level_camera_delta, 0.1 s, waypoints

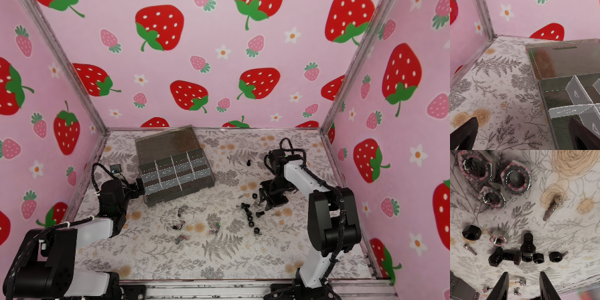R 154 821 397, -27 96 -11, 41 1 -91, 34. L -389 787 486, -21 39 90, 98 2 22, 95. Camera 892, 0 78 63, 100 0 0

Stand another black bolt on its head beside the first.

R499522496498501497501 L500500500
